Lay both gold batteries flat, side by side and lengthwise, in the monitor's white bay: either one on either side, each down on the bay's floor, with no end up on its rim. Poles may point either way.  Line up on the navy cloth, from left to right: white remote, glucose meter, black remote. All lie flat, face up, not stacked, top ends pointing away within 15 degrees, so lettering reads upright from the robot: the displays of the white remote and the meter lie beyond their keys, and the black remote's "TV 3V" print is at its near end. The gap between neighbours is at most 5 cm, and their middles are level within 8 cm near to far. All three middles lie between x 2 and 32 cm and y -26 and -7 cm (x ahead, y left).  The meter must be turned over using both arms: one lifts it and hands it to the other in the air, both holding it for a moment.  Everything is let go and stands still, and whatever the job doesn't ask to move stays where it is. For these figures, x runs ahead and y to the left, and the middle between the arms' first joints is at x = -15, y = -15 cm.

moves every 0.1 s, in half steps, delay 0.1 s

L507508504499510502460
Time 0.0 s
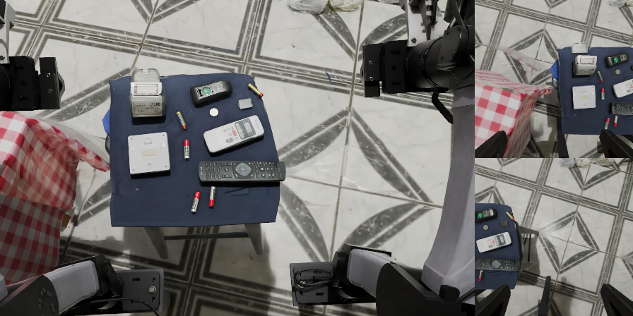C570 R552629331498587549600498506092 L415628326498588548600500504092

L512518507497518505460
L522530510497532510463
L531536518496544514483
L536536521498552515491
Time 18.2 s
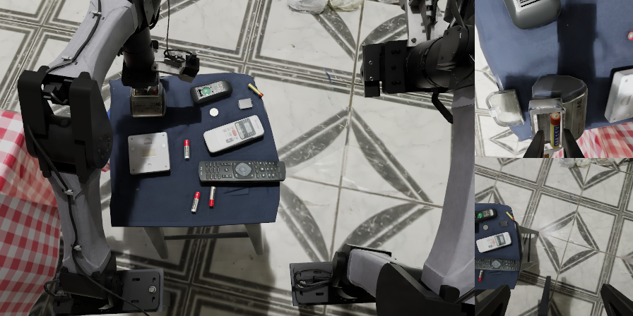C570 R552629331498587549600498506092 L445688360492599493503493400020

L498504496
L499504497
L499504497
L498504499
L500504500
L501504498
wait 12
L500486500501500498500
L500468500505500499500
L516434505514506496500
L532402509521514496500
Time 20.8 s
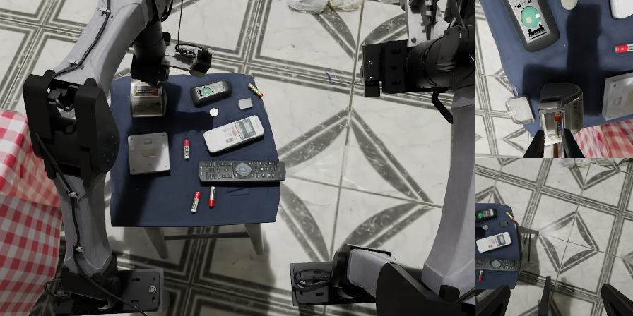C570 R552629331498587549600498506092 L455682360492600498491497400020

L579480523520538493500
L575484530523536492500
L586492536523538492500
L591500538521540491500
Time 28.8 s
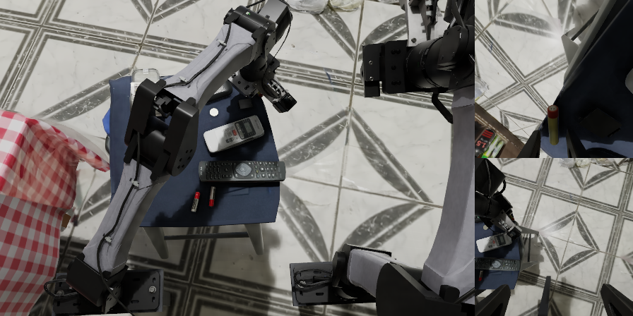C570 R552629331498587549600498506092 L504702369503599515429513431027

L499512502
L497512501
L497510501
L497508501
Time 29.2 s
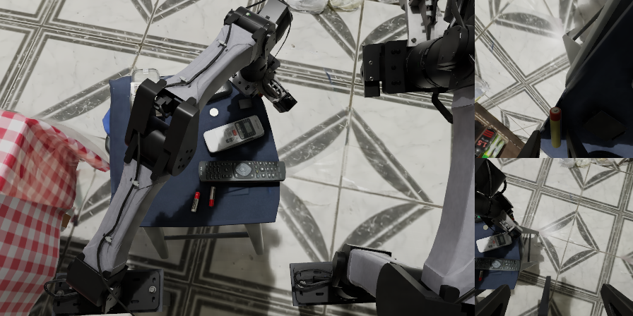C570 R552629331498587549600498506092 L504703369504599515429513431027

L498506499
L498506499
L497504501
L497504501
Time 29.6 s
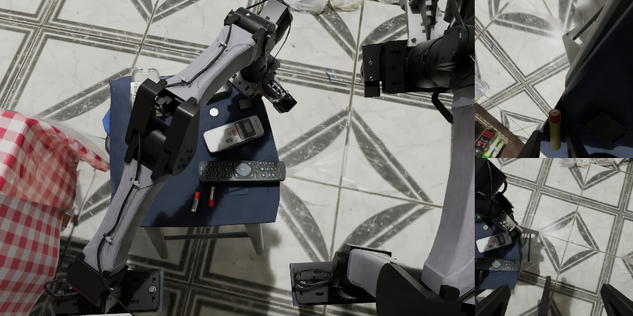C570 R552629331498587549600498506092 L504704369504599515429513431027

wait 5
L498504499500500500484
L498508499499500502484
L498508499500500500491
L502508501
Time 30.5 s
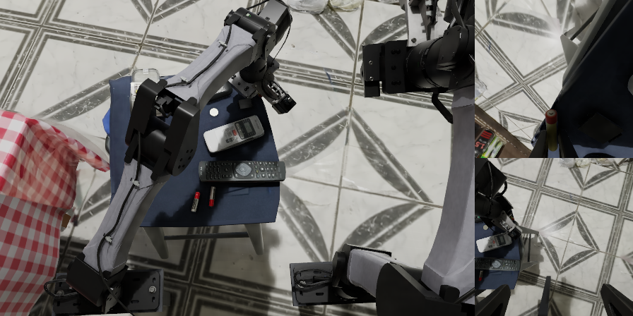C570 R552629331498587549600498506092 L504704369502599514429512431012

L501508503
L502508501
L502508501
L502508501
L502508501
L502508501
L502508501
L502508501
L502508501500500500489
L502508501500500500489
L502506504501500498492
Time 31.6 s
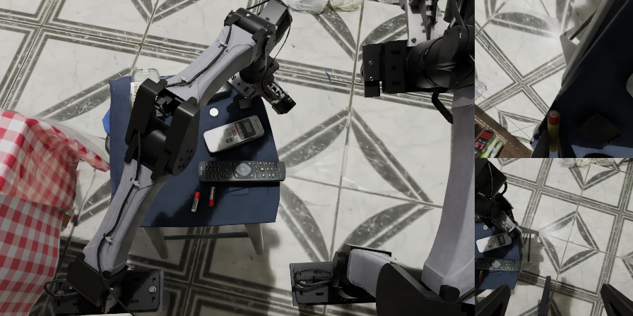C570 R552629331498587549600498506092 L503704369502599514429511431009

L502506504501500498492
L502506504501500498492
L503506502
L503506502
L503506502
L503506502
L503508502
L503506502
L503506502
L502506504
L502490504
L503474502
L505446503505500496492
L504420505509500492492
L480386498512492491492
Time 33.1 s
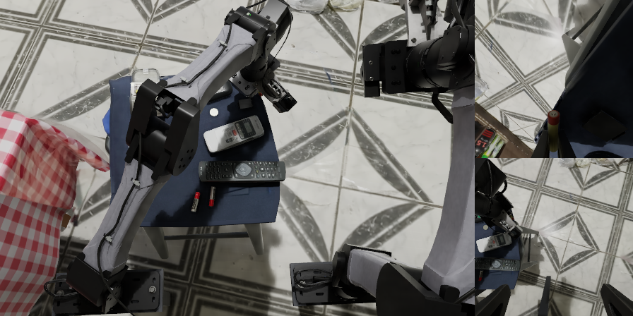C570 R552629331498587549600498506092 L504703370503599515429513431009

L462350494514484487492
L465354496516486488492
L446364501513478489492
L427398495506470494492
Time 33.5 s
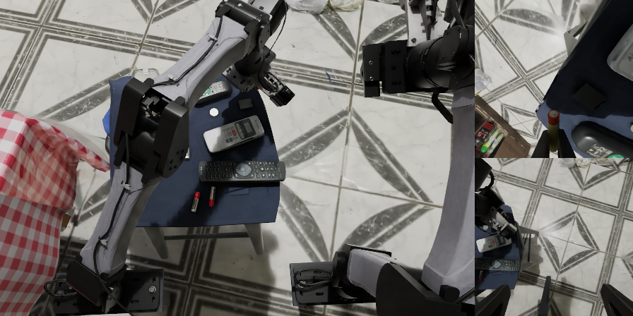C570 R552629331498587549600498506092 L500691370506598520434519428009

L411424486498466499492
L402426485498462499492
L402418485501462498492
L410412485502464497492
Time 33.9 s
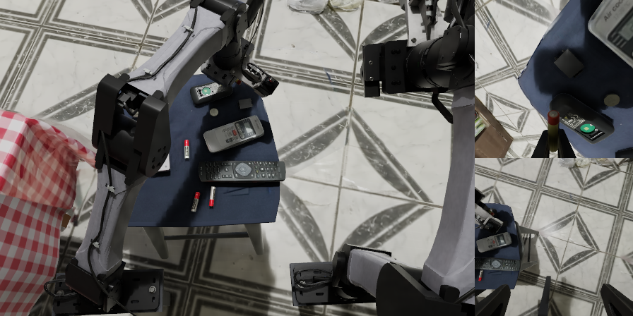C570 R552629331498587549600498506092 L487689368501599515447513416009

L410412485503464499492
L407418481500462500492
L407424477499464502492
L404424475499462502492
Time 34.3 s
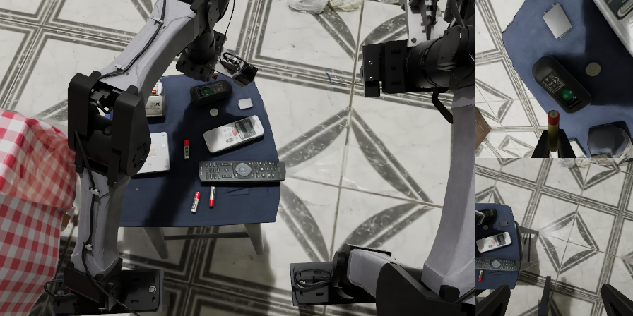C570 R552629331498587549600498506092 L473685368498599512463511408009

L404422475499462502492
L407422474499464502492
L405426473499462502492
L409428470497464501492
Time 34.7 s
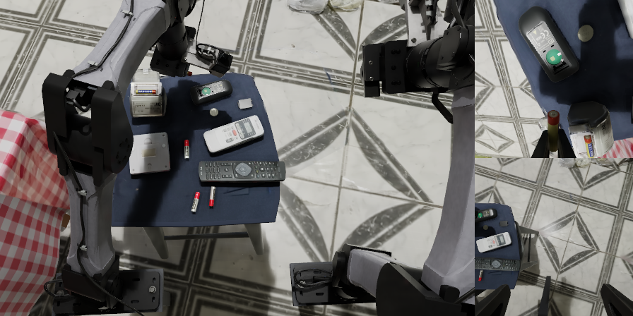C570 R552629331498587549600498506092 L459682368495600508481507402009

L416430470499466502492
L436434470499476502492
L458450473499484502492
L472462477499488502492
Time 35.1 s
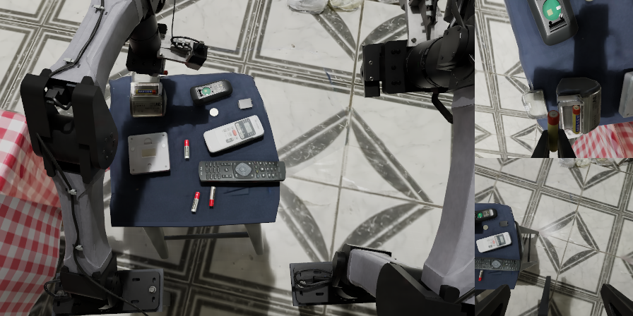C570 R552629331498587549600498506092 L449681366493600503495502400009

L477470480499490502492
L475476479496492502492
L476480482496492502492
L478482483496494502492
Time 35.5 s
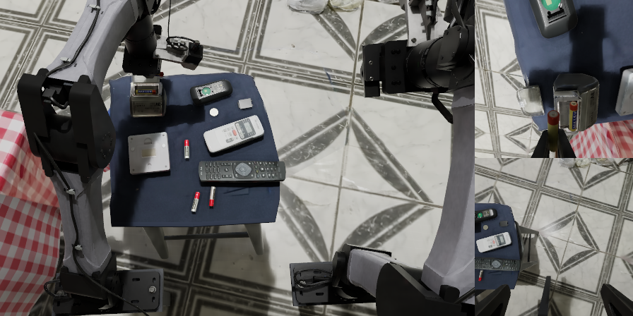C570 R552629331498587549600498506092 L447681366493600502498502400009

L479488481494494503492
L480492479494494503492
L479496481494494503492
L481496480494494503492
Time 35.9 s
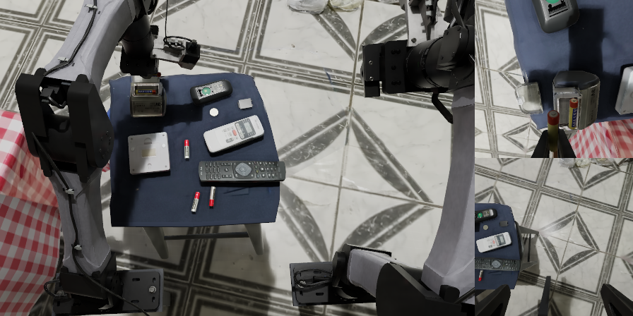C570 R552629331498587549600498506092 L446682365492600500500500400009

L483490486496496502492
L486488488
L488486489
L488486489
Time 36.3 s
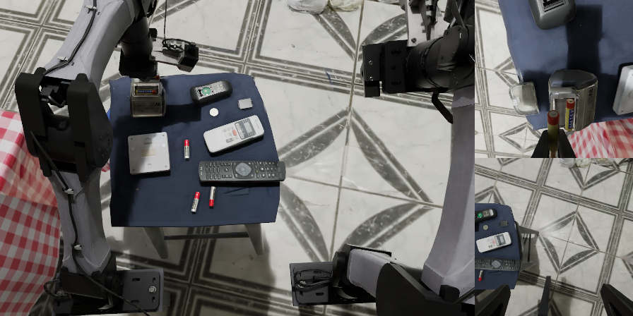C570 R552629331498587549600498506092 L445683364492600499501499400009

L487484490
L490486490
L492486491
L496486491
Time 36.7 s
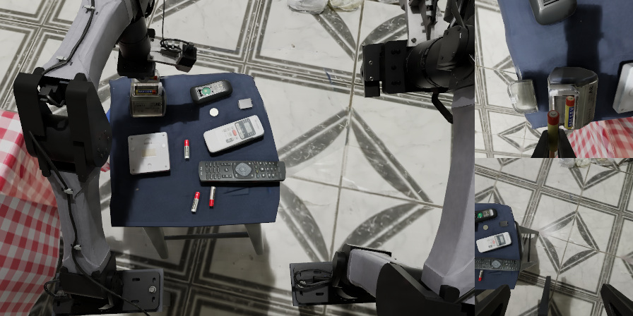C570 R552629331498587549600498506092 L444683364491600498501498400009

L500486493
L500486496
L501486498
L500486500
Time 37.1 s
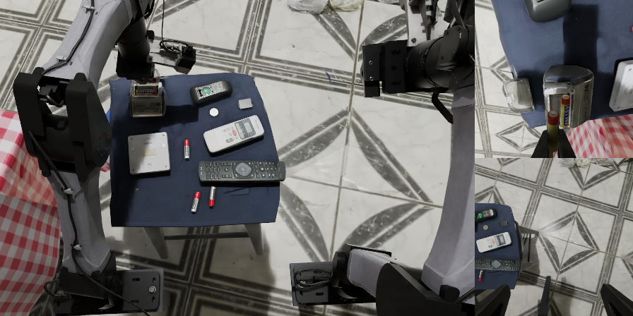C570 R552629331498587549600498506092 L443683363491600497502497400009

L502486501
L502490501
L501494503
hold
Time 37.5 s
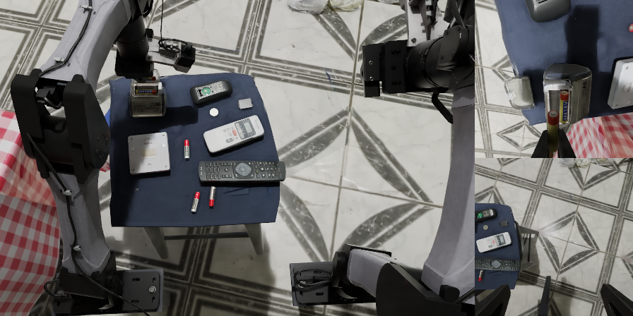C570 R552629331498587549600498506092 L443681363491600498502498400009

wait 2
L497506501
L495514501
L493520500
L493522505
L496514511
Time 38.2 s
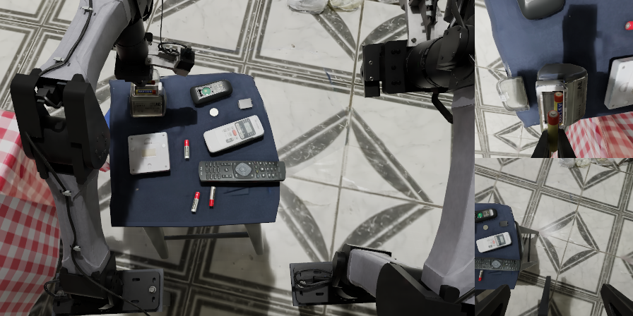C570 R552629331498587549600498506092 L442684361491599494502495400009

L498510515507500500492
L500510516507502500492
L500512516507502500492
L501514514507502500492
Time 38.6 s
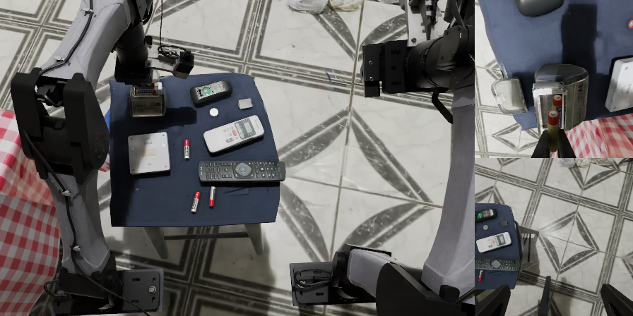C570 R552629331498587549600498506092 L442685361490599495502495400009

L501512514507502500492
L501508514507502500492
L500504516508502498492
L500502516508502498492
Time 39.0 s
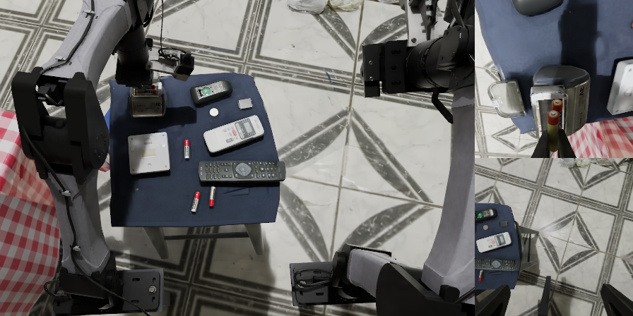C570 R552629331498587549600498506092 L442687361490599495502495400009

L501502514505502499492
L500502512
L500500507
L500500507
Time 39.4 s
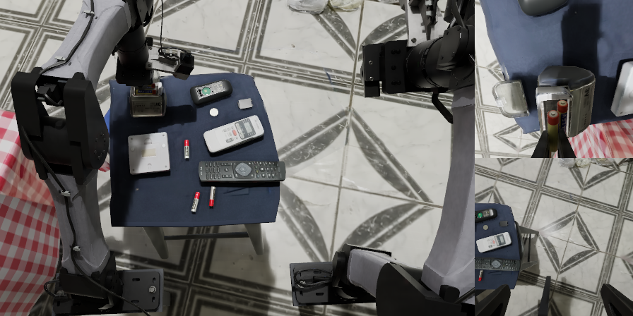C570 R552629331498587549600498506092 L442687362491600497503497400009

L500500504
hold
hold
hold
L502500501500500500514
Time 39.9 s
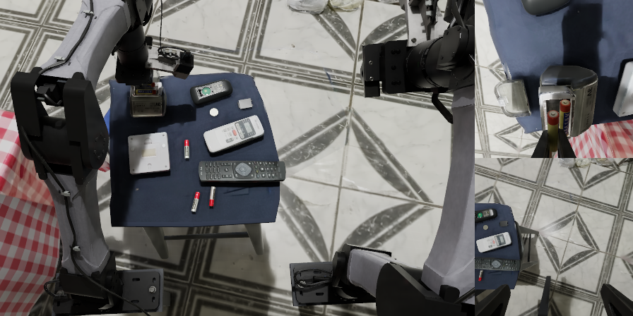C570 R552629331498587549600498506092 L442687363491600497502497400009

L501500503500500500511
L502500501500500500508
hold
hold
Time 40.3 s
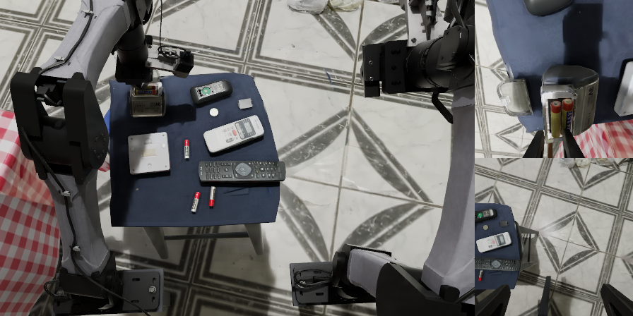C570 R552629331498587549600498506092 L442686363491600498502498400020

hold
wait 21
R492514498498510503488
R484528495494518506488
R474550489491532511494
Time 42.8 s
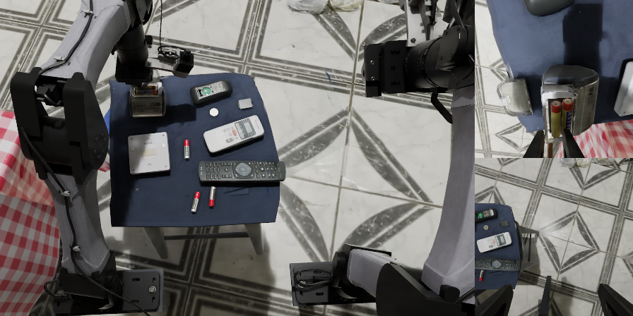C570 R551631330498588547600500505081 L442686363491600498502498400020

R472558488492546514500
R472562488494556515500
R473560491495562513500
R475560495495566513500
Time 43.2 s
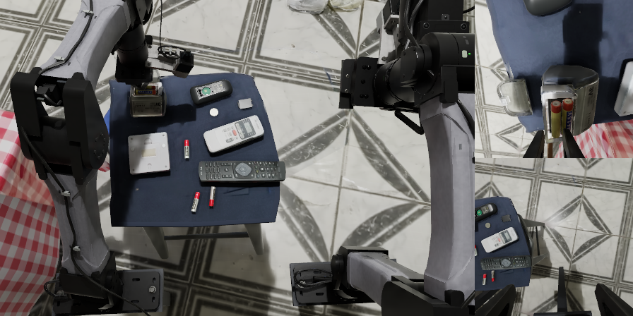C570 R543643327499592539599506487081 L442686363491600498502498400020

R475560495495568513500
R477562496496568514500
R476562493496568514500
R476564493495568513500
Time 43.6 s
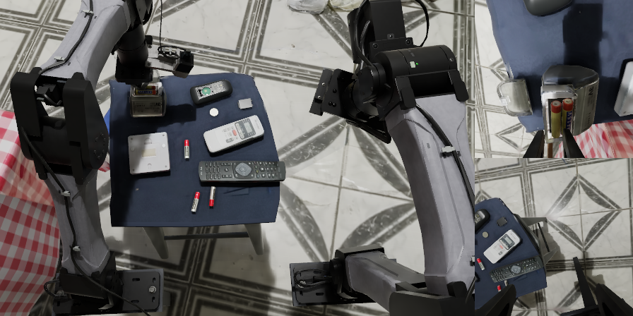C570 R537654325503595531591510460081 L442686363491600498502498400020

R473564494495568513500
R472568493492568514500
R472574493489566515500
R472578493488566514500
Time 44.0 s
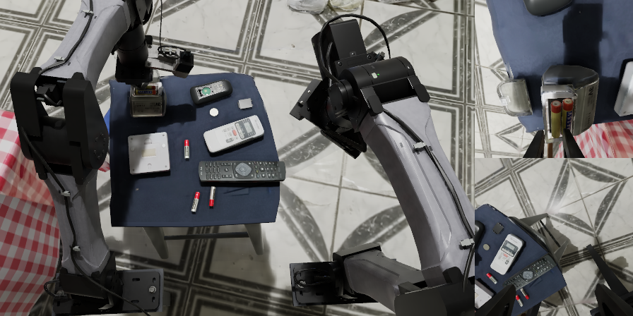C570 R531664322503597525575514436081 L442686363491600498502498400020

R470578492489566512500
R467578490488564514500
R466578487489564515500
R464578486487564515500
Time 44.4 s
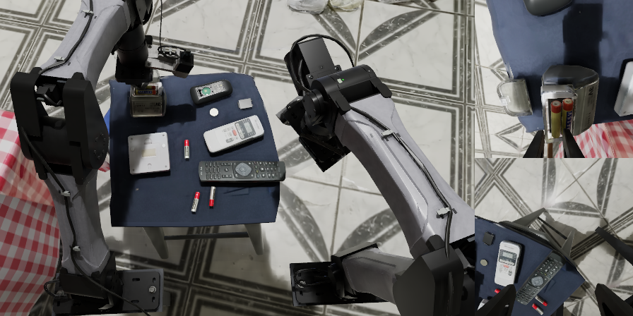C570 R525675321503598518554513417081 L442686363491600498502498400020

R461578484486562517500
R462574485486560517500
R465568485487554515500
R472558484489546512500
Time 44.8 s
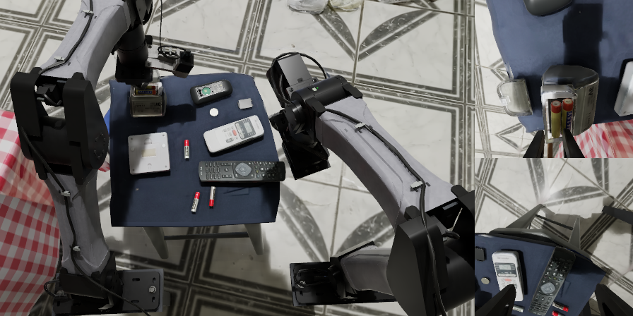C570 R519686320499599512529512405081 L442686363491600498502498400020

R480540486491532508500
R486536485492528507500
R488532484490524506500
R489536480489522503500
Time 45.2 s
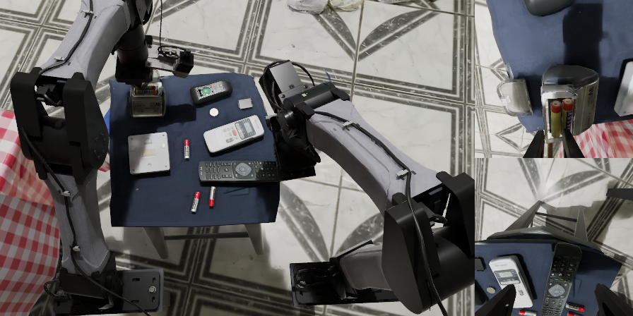C570 R516690320496599512515512402081 L442686363491600498502498400020

R491536479487518502500
R492534477487516502500
R494532478487516502500
R494532478487516502500
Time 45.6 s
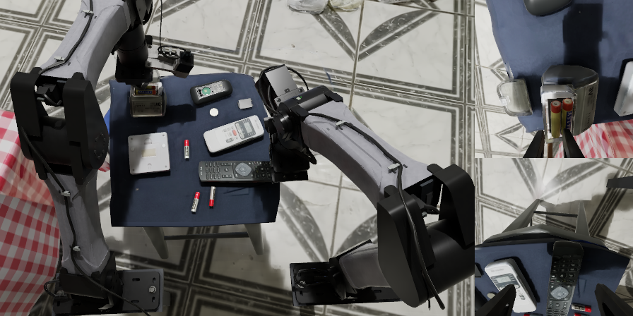C570 R514693320494599510507511401081 L442686363491600498502498400020

R495530476488514500500
R500524477489510498500
R501520478489508498500
R505516480489506498500
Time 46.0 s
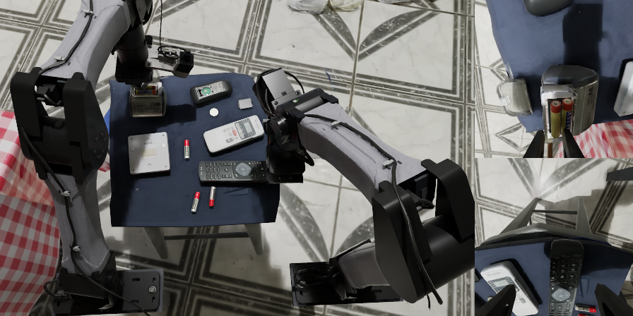C570 R513695320493599510503510401081 L442686363491600498502498400020

R506516478489504496500
R506516478489504496500
R508516479489502496500
R508514479490502497500
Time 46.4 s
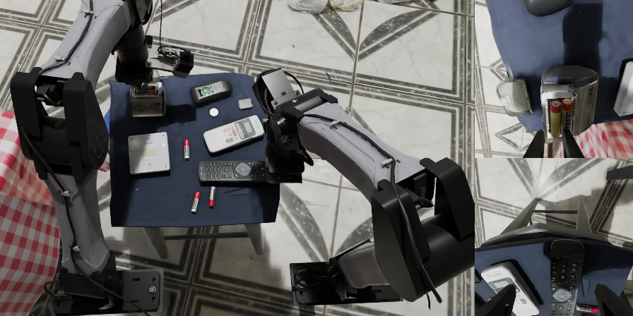C570 R513695320493599509501509400081 L442686363491600498502498400020

R507510481492502498500
R505506487495500497500
R503502490
R502500492
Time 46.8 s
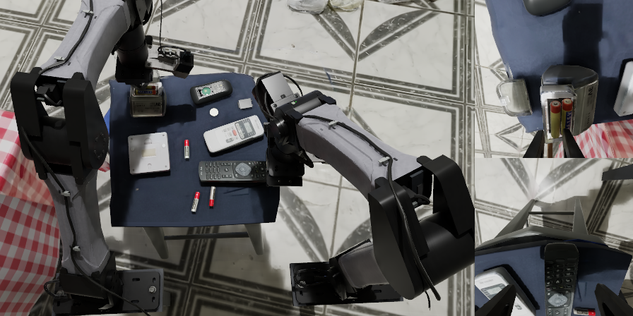C570 R513697318494600507501507400081 L442686363491600498502498400020

R504500493
R503500495
hold
hold
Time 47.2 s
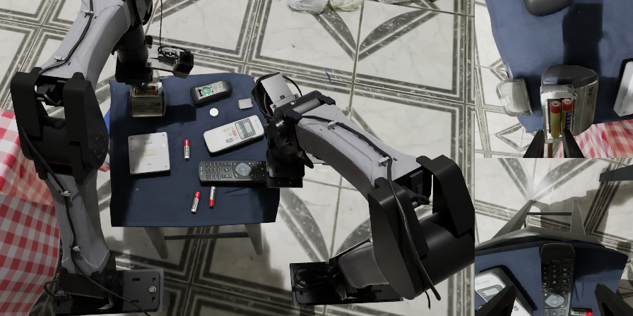C570 R513697317494600506501506400081 L442686363491600498502498400020

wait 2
R501512503
R501522503
R501530505
R497530512
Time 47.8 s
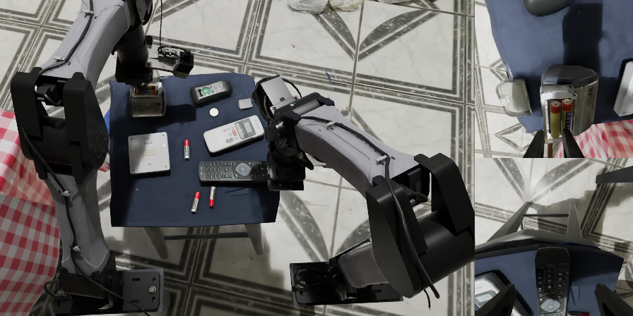C570 R514699315496600502501502400081 L442686363491600498502498400019

R492528521507500504500
R491524523509500505500
R491518523509500505500
R493514524509500505500
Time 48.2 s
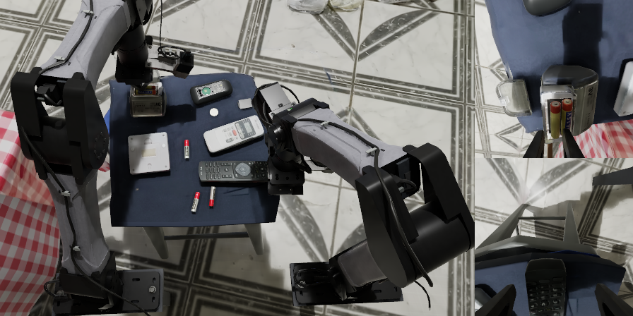C570 R515704315496600501501501400081 L442686363491600498502498400019

R493514524509500505500
R492514521509500505500
R493514519510500503500
R493514519510500503500
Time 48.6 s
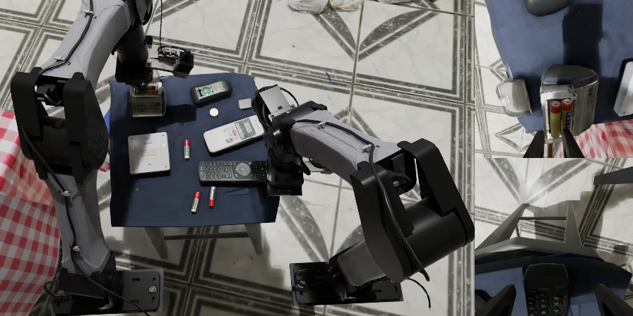C570 R514706315496600502501502400081 L442686363491600498502498400019

R494512522510500503500
R495510520507500504500
R494506522507500504500
R493502519507500504500
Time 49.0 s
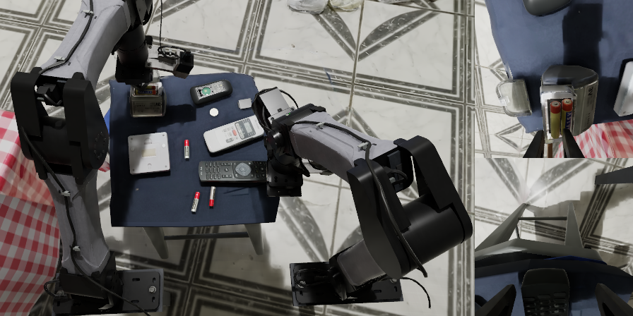C570 R514707315496600502501502400081 L442686363491600498502498400019

R493500519507500504500
R493500519507500504500
R493500519510500503500
R495500516508500502500
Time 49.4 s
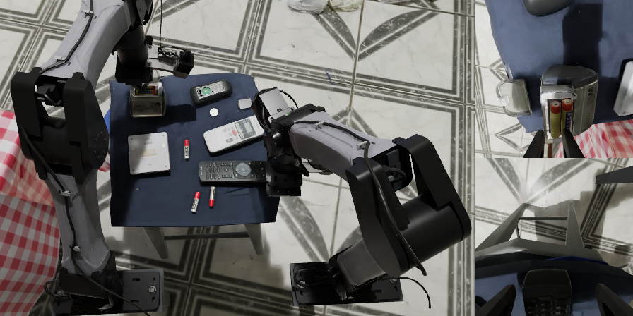C570 R514708316495600503501503400081 L442686363491600498502498400019

R497500512
R499500506
hold
hold
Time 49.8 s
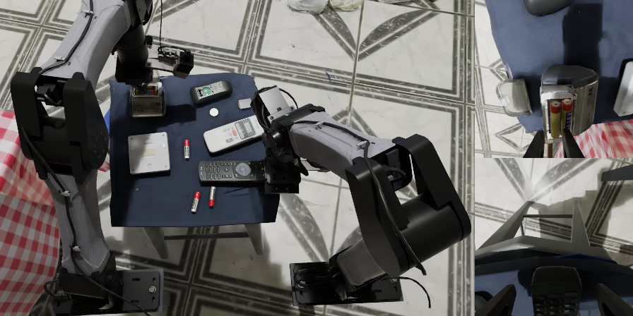C570 R513707318494600506501506400081 L442686363491600498502498400019

hold
R504500498
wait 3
R503498499500500500460
R501500498500498500460
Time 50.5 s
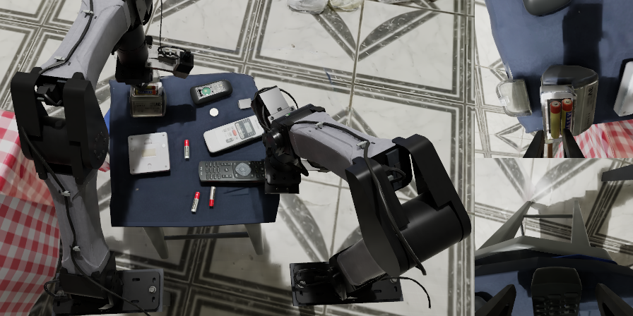C570 R513708318494600506501506400061 L442686363491600498502498400019

R501498498500498500461
R500498500500498500480
R500498500500498500481
R500498500500498500481
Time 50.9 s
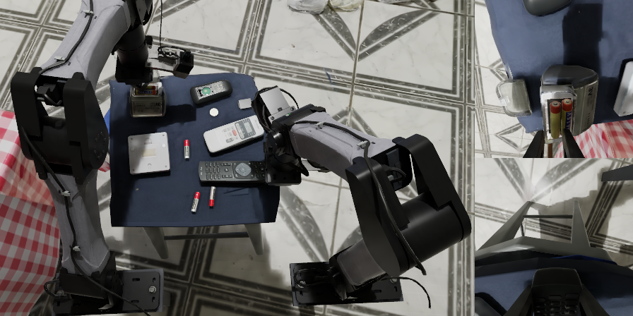C570 R513708318494600505501506400042 L442686363491600498502498400019

R500498500500500500481
hold
hold
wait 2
R500482500 L500500500500500500540
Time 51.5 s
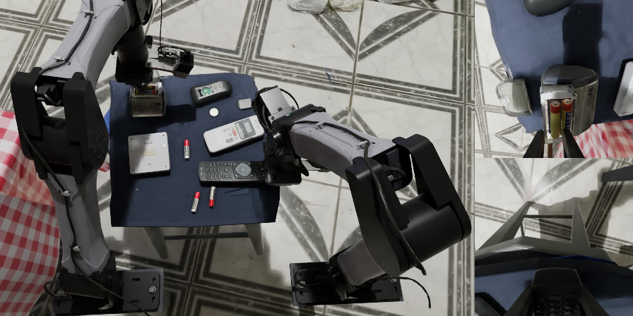C570 R513708318494600505501506400042 L442686363491600498502498400019

R500464500 L499500502500500500540
R505434503500494500490 L499500502500500500540
R508408509501488498490 L500500500500500500528
R509400517504486500490 L502500501500500500518
